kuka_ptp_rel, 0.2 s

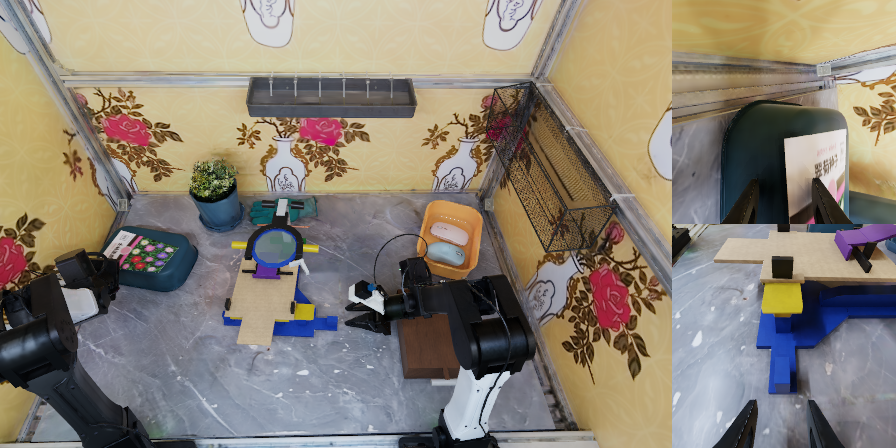R joints 7 104 43 -8 -62 -66, 291 -118 56, 6 89 -45, 100 -7 0, 35. L joints 26 108 47 27 5 -66, 428 500 65, 78 29 -56, 61 -14 78, 37. Camera -133 -62 902, 64 -2 -76, -2 -100 1

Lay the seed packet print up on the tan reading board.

R: GRIP(35.8)
L: PTP_REL {A1 -0.05, A2 0.04, A3 0.10, A4 -0.04, A5 -0.02, A6 -0.06}
L: GRIP(36.0)
